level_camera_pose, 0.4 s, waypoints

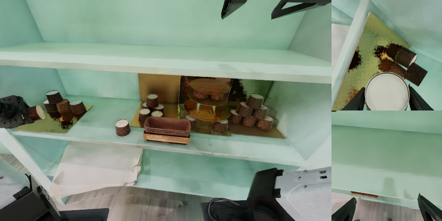R 154 -15 298, -3 55 83, 100 -2 4, 92. L -547 328 437, -19 68 71, -39 -71 58, 58. Camera 402, 1 56 83, 100 -2 0
R539496325497555583600498504092 L363582359481568571461429558058

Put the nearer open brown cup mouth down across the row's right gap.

R539496325497555583600499504092 L369579361474559576495420560057
